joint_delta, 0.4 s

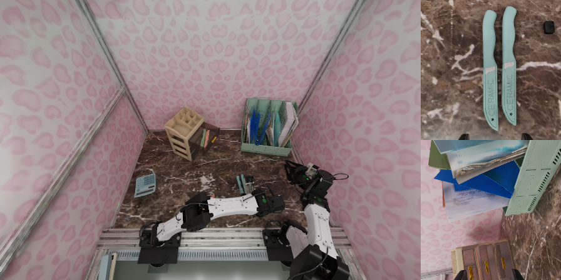R joints -30 49 26 2 -44 75, 297 -345 213, 93 26 -26, -25 -7 -97, 33. L joints -80 133 117 -70 -35 -86, 176 -138 101, 57 4 -82, 11 -99 3, 40. Camera -93 40 898, 63 2 -77, 0 -100 -2

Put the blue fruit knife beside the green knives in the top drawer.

R500500500500500500501 L490521517468504474501
